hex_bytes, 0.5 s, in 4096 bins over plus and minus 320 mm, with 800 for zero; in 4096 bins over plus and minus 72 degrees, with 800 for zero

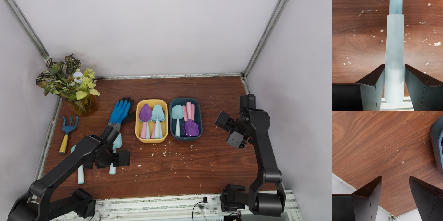R 304 789 395, 2 95 30, -88 -13 46, 35. L -232 877 269, 9 100 4, 99 -9 6, 20. Camera 967, 1 84 53, 100 -1 0

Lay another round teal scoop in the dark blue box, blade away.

8008008008008008009759CCB3F81E6F4839820FFF
